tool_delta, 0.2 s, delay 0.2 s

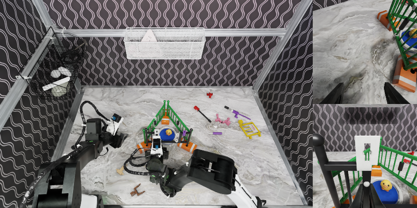R -3 779 425, 1 0 100, 100 1 -1, 10. L -178 801 471, 47 61 64, 82 -4 -56, 63. Camera 891, -1 78 63, 100 1 0

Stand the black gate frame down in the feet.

R489500501500500500490 L500500500500500500501
